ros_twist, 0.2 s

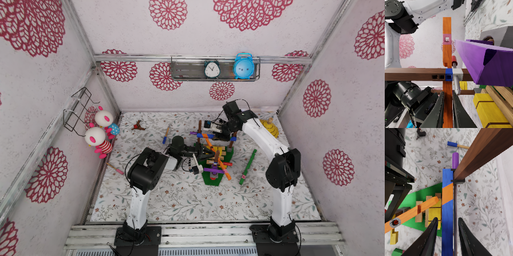R 433 -58 167, 21 47 -86, 98 -13 16, 37. L 328 -39 159, -13 -99 1, 0 -1 -100, 17. Camera -93 83 909, 62 -3 -79, -2 -100 2

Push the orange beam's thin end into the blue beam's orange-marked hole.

right_twist: {linear: {x: -0.001, y: -0.002, z: 0.000}, angular: {x: 0.00, y: 0.00, z: 0.00}}
right_gripper: {position: 0.038}
left_twist: {linear: {x: 0.000, y: 0.000, z: 0.000}, angular: {x: 0.00, y: 0.00, z: 0.00}}
left_gripper: {position: 0.000}
